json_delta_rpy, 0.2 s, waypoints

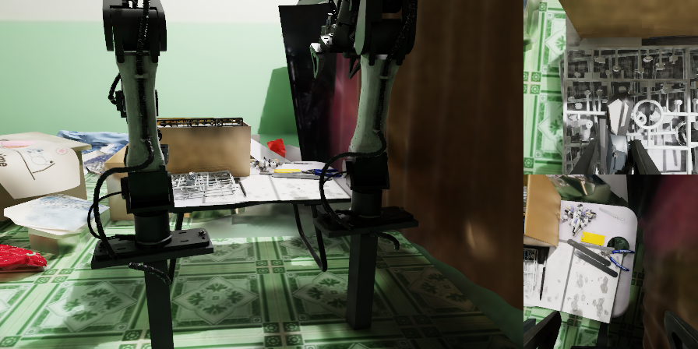R 281 -269 302, 49 1 -87, -1 -100 -1, 94. L 319 217 42, 47 -8 -88, -16 -99 0, 31. Camera -696 211 315, 93 -27 -26, -28 -96 -1

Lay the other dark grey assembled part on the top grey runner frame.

{"right": {"position": {"x": -0.1, "y": 0.0, "z": 0.0}}, "left": {"position": {"x": 3.4, "y": -0.1, "z": 4.2}, "rotation": {"roll": -0.2, "pitch": -1.3, "yaw": -0.2}, "grip": 0.14}}
